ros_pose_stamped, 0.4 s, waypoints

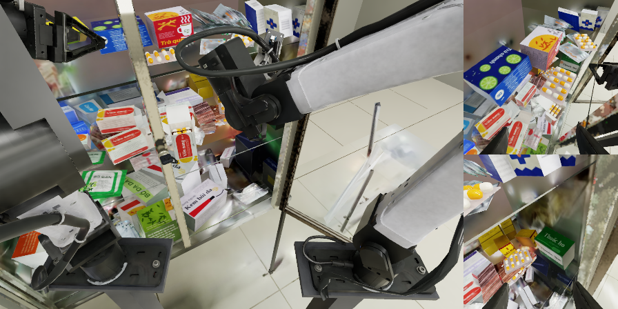R 314 -46 199, 93 -22 -29, -28 -94 -19, 60. L 233 251 329, 74 -51 -43, -56 -83 3, 65. Camera -186 2 482, 72 2 -70, 2 -100 0
right_pose: {position: {x: 0.3137, y: -0.0460, z: 0.1994}, orientation: {x: 0.786, y: -0.170, z: 0.595, w: 0.010}}
right_gripper: {position: 0.0601}
left_pose: {position: {x: 0.2329, y: 0.2510, z: 0.3290}, orientation: {x: 0.811, y: -0.239, z: 0.507, w: 0.166}}
left_gripper: {position: 0.0649}

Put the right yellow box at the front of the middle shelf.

right_pose: {position: {x: 0.3435, y: -0.0408, z: 0.1319}, orientation: {x: 0.774, y: -0.140, z: 0.618, w: 0.019}}
right_gripper: {position: 0.0590}
left_pose: {position: {x: 0.2330, y: 0.2508, z: 0.3292}, orientation: {x: 0.811, y: -0.240, z: 0.508, w: 0.167}}
left_gripper: {position: 0.0652}
